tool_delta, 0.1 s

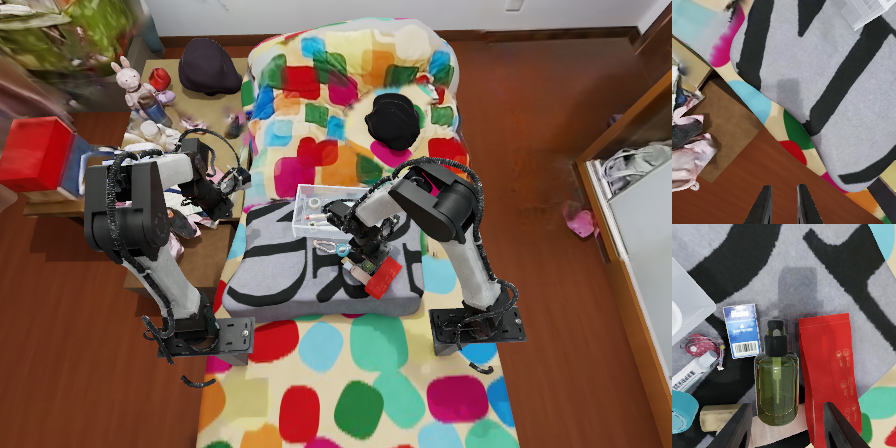R 107 926 407, 24 97 5, 74 -14 -66, 47. L -300 822 487, 15 98 12, 67 -1 -74, 17. Camera 996, 0 88 48, 100 0 0

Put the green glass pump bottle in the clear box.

R496493506501500500501 L500500500500500500499
